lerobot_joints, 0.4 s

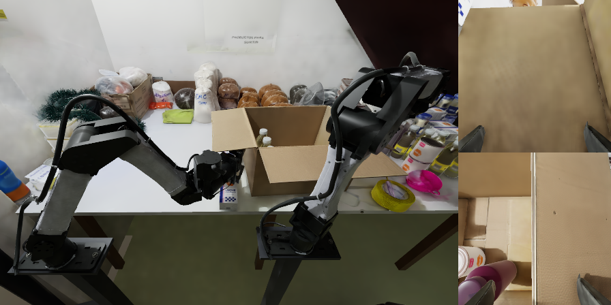R joints -55 93 89 -66 -32 -53, 263 -582 224, 61 3 -79, 3 -100 -2, 73. L joints -69 127 65 59 -33 -90, 254 -184 136, 77 -64 -4, 1 -4 100, 92. Camera -271 -99 557, 79 -6 -60, -6 -100 1
{"right_j1.pos": -55.1, "right_j2.pos": 92.9, "right_j3.pos": 88.6, "right_j4.pos": -65.9, "right_j5.pos": -31.7, "right_j6.pos": -53.5, "right_grip.pos": 79, "left_j1.pos": -69.1, "left_j2.pos": 127.3, "left_j3.pos": 64.7, "left_j4.pos": 59.2, "left_j5.pos": -32.5, "left_j6.pos": -90.3, "left_grip.pos": 100}

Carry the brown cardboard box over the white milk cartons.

{"right_j1.pos": -54.3, "right_j2.pos": 93.1, "right_j3.pos": 80.0, "right_j4.pos": -60.0, "right_j5.pos": -28.6, "right_j6.pos": -52.6, "right_grip.pos": 57, "left_j1.pos": -65.2, "left_j2.pos": 125.5, "left_j3.pos": 69.9, "left_j4.pos": 53.9, "left_j5.pos": -24.7, "left_j6.pos": -90.3, "left_grip.pos": 100}
